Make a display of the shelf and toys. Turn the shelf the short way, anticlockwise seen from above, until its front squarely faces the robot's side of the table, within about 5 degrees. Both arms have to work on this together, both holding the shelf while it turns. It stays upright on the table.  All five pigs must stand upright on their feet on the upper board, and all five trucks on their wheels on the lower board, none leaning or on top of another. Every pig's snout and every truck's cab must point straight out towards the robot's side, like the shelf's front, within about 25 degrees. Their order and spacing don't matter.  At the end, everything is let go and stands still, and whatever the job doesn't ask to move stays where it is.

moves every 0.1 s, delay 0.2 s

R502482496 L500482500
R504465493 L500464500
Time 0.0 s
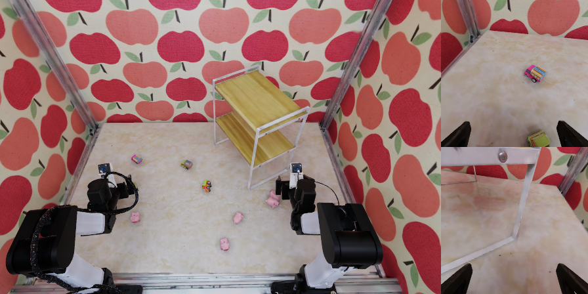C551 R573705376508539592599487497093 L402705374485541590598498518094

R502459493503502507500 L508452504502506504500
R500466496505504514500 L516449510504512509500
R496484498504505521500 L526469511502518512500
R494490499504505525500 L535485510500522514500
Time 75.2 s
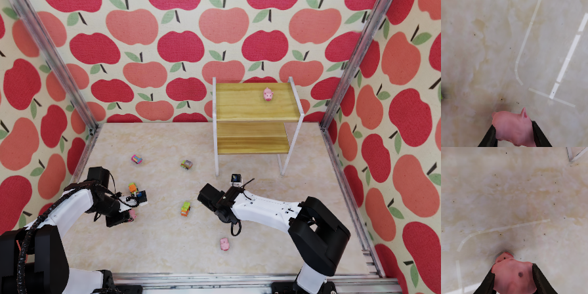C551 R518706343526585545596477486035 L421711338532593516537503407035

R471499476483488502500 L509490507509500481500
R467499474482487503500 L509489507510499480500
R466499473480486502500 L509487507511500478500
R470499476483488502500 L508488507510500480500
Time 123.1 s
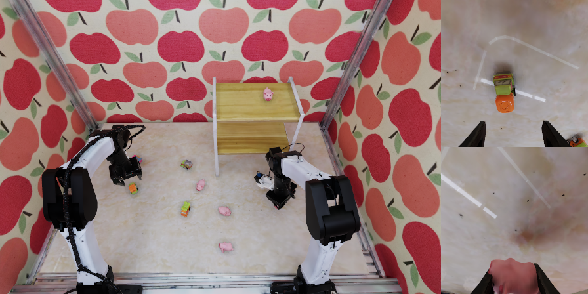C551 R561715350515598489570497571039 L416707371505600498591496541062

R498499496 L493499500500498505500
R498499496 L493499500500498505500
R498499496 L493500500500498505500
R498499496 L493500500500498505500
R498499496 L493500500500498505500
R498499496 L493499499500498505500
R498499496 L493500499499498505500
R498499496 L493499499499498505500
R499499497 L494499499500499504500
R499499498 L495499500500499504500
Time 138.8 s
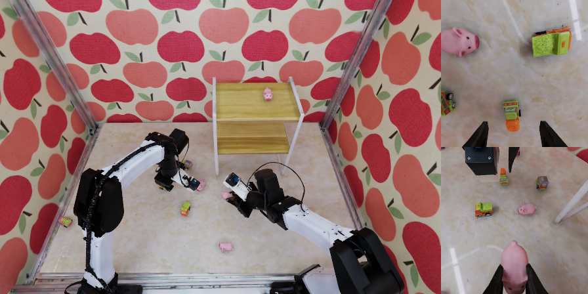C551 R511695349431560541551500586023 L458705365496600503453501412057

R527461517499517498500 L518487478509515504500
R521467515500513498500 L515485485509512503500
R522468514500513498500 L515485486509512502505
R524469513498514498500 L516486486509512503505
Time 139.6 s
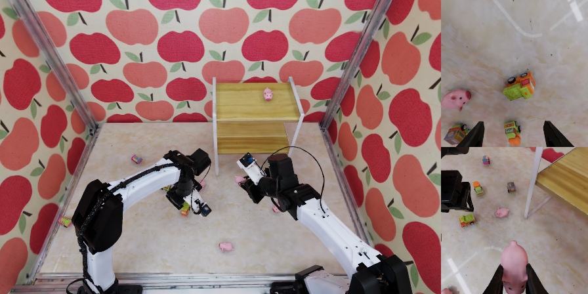C551 R522677355442562553569502573023 L471705349491599508431500427065

R529460514499517498500 L519487481510514503500
R523466512501513498500 L515487485508511502500
R523467511500513498500 L515487486508511501505
R526468510499514498500 L515487486509512502505
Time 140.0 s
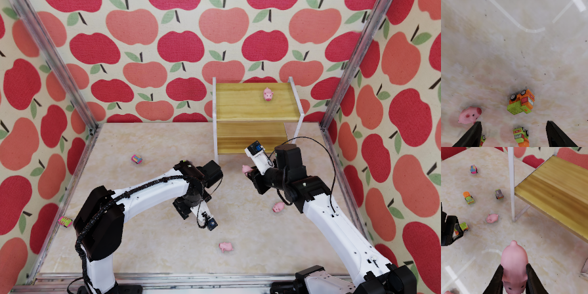C551 R528666359449562560577502563023 L480705340490599514421500439070

R530459513500517498500 L519487481510514502500
R524468512500514498500 L515487485509512501500
R524471511499514498500 L515487486508511501505
R526473511498515498500 L516487486509512501505
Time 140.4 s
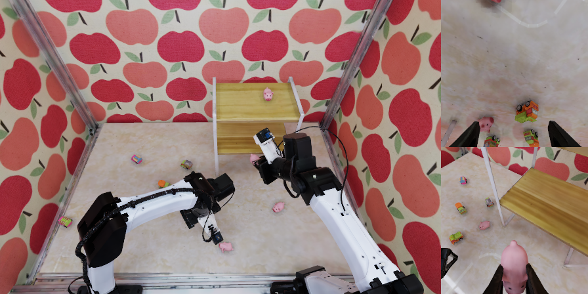C551 R533656361455561565583501556023 L485705334489598518414500448075

R530464514498516498500 L521487483509514502500
R524470511500513498500 L517487487508512501500
R525470510499514498500 L518488488508511501500
R526472509498515498500 L520490488508512502500
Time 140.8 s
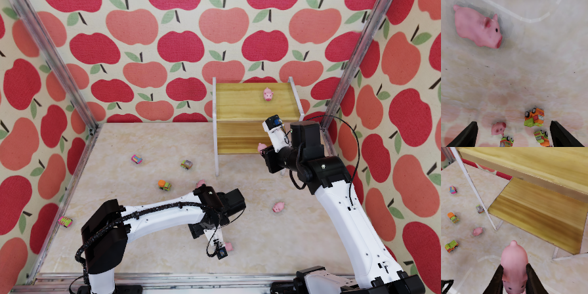C551 R539645365464561570589502545023 L493704325491597523407500462079

R531464513499517498500 L525491485509514503500
R526471509500514498500 L520493488507511503500
R526473510499514498500 L516498489507511504500
R527474513498515497500 L515500490508511504500
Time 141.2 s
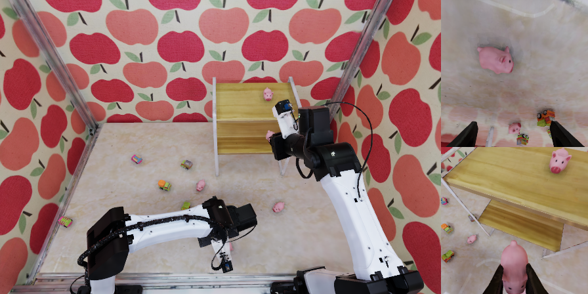C551 R543637368471562573593502536023 L500703319493596528404501473079

R530467519498517498500 L519501487508513504500
R525476514499514498500 L516499490507511503500
R523485519498514498500 L511504498506507501500
R522493527498515498500 L505509507506503500500
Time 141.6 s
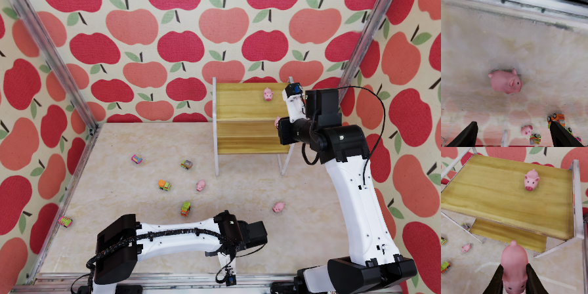C551 R549627373479562576597502526023 L505706313493595531401498484079

R523491538499517498500 L504515509506502500500
R521498539499517497500 L501514508505501501500
R518501533500516497500 L499508508505501501500
R515503526500514498500 L500500509505501500500
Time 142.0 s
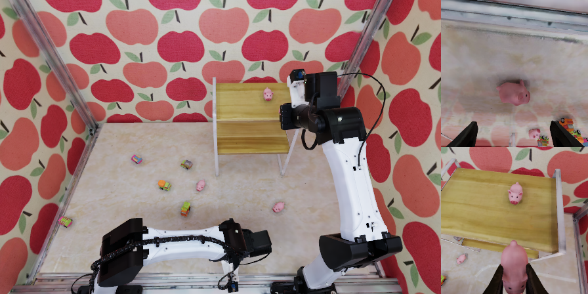C551 R552624384488563576599502514023 L507710311494594533401497488079

R512501521501512498500 L499497509504501500500
R511497515502509498500 L498497508504501500500
R509496513503507498500 L498497508504501501500
R507495512503505498500 L497497507504501501500
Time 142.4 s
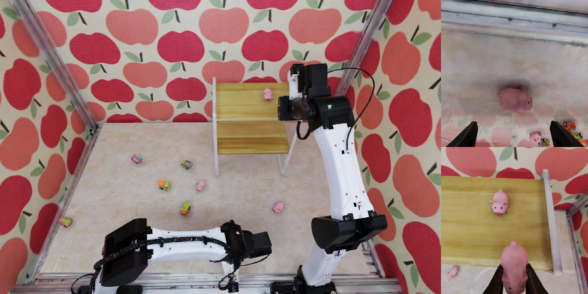C551 R554627391495565576600502504023 L508711311494594533401498488079

R506494513503504498500 L497497508504501501500
R506494515503504498500 L497497508504501501500
R506496514503504498500 L497497508504501501500
R507497513503503498500 L497497508504501501500
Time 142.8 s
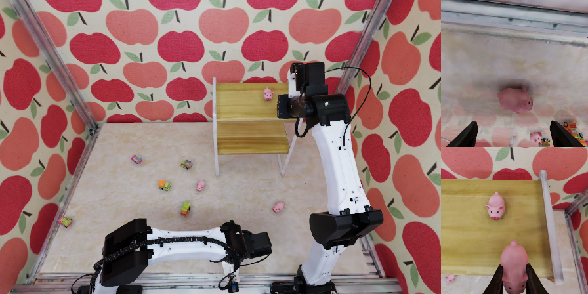C551 R554628393496565576600502503023 L508711311494594533401498488079

R507497512503503498500 L497497508504500501500
R507495511503503498500 L497497506503500501500
R505493510503503498500 L498497504
R505491508504503498500 L499497503
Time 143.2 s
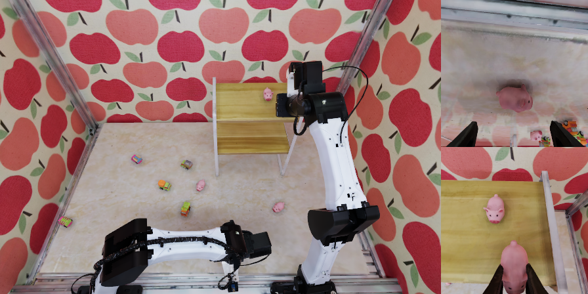C551 R554629395496566575600502503023 L508711312494593535401498489079

R506492505504503498500 L499497503
R507493504503503498500 L499497503
R507493504503503498500 L498497503
R506493504503503498500 L499497503
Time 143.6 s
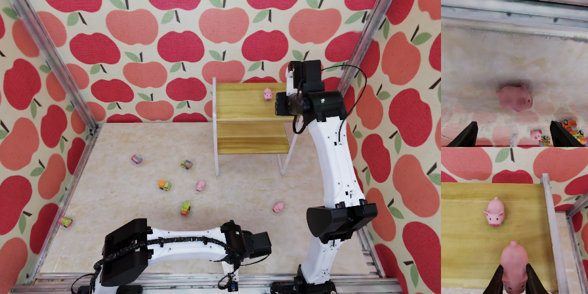C551 R554629396496565576600502503023 L508711312494593535401498489079

R506493504503503498500 L499497502
R506493504503503498500 L499497502
R507493504503503498500 L499497502
R507493504503503498500 L499497502
R506493504503503498500 L499497502
R505493504503502498500 L499498502
R505493504503502498500 L499498501
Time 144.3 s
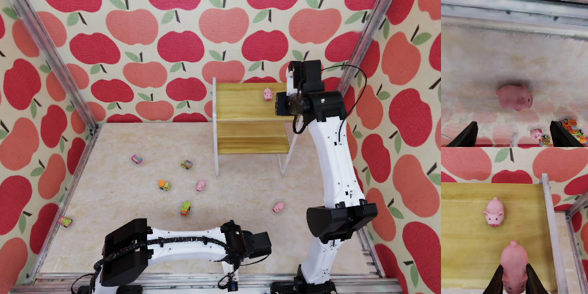C551 R554629396497565576600502502023 L507711312494593536401498489079

R505493504503502498500 L499498501
R505494504503502498500 L499498501
R505493504503502498500 L499498501
R504493504503502498500 L499498501
R504493504503502498500 L499498501
R504493504503502498500 L500498501
R505493504503502498500
R505493504503502498500
R504495503502502499500 L501498500
R503496503 L501498500
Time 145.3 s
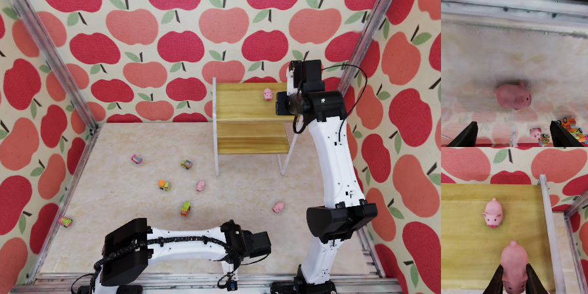C551 R555628396498565576600501502023 L507711313493593536401497489079

R503497503 L501498500
R503498503 L501498500
R503499503 L501498500
R503499503 L501498500
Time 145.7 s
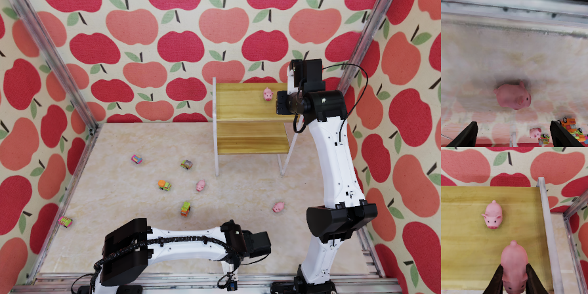C551 R555627396498564577600501502023 L507711313493593536401497489079

R503499503 L501498500
R503499503 L501498500
R503499503 L501498500
R503499503 L501498500
R502499502
R502499501
R502498501
R501498501
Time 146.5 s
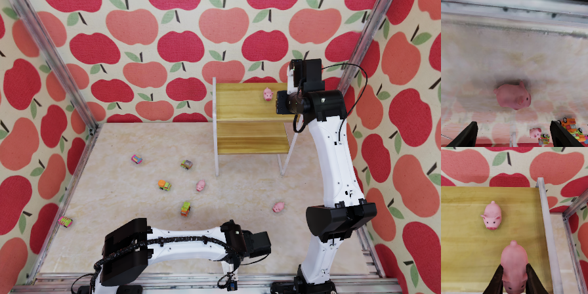C551 R555628397499564577600501501023 L507711313493593536401497489079

R501498501
hold
hold
hold
L500508501501503499495
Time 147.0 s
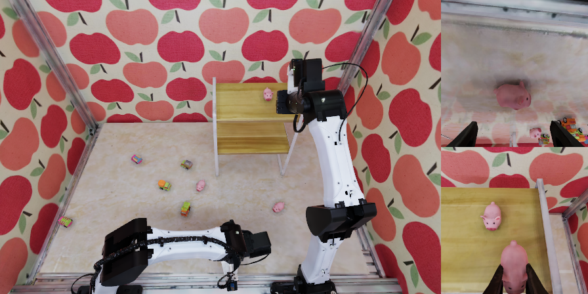C551 R555627397499564577600501501023 L507711313493593536401497489079

L500518502500505499495
L499526503500506499491
L499530504500505500492
L502528504500503499494
L503527503
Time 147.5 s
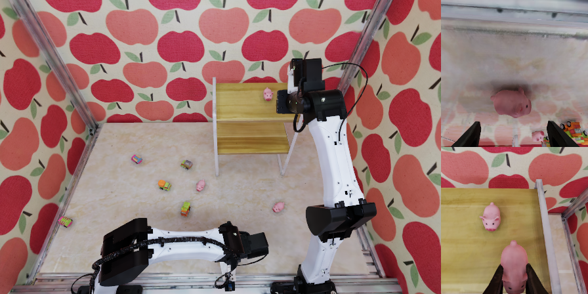C551 R555627397499564577600500500023 L506715313495593537400497493069

L502523502
L499521501
L497520500499501503495
L495520499499501504495
